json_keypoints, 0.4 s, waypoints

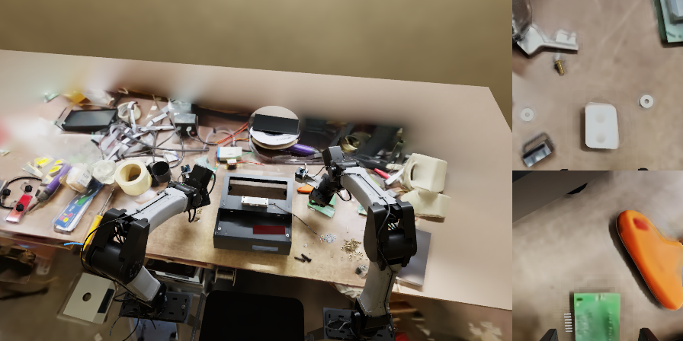R 399 -177 53, 11 23 -97, 89 -45 -1, 50. L 348 256 51, 42 19 -89, 39 -92 -1, 40. Camera -97 11 971, 54 3 -84, 9 -100 2
{"right": {"points": [386.3, -204.2, 169.2, 368.2, -161.1, 53.3, 430.6, -192.3, 52.9]}, "left": {"points": [298.4, 233.5, 157.9, 360.1, 228.4, 50.7, 336.6, 283.6, 51.4]}}

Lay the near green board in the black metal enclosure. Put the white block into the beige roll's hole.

{"right": {"points": [387.9, -194.4, 128.7, 369.3, -150.8, 13.0, 432.4, -181.9, 12.5]}, "left": {"points": [313.7, 239.4, 125.1, 376.2, 233.7, 18.5, 353.0, 289.5, 19.0]}}
